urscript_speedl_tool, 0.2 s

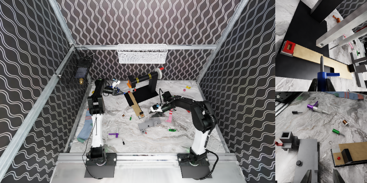R 105 806 417, -84 50 -22, -30 -8 95, 31. L -143 816 641, 92 38 6, 32 -67 -67, 13. Camera 900, 0 78 63, 100 0 0

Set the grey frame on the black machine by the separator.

speedl(in_tool([-0.024, -0.007, 0.017, 0.05, -0.01, 0.07]), a=5) # right
rq_move(174) # right
speedl(in_tool([0.000, 0.000, 0.000, 0.00, 0.00, 0.00]), a=5) # left
rq_move(255) # left
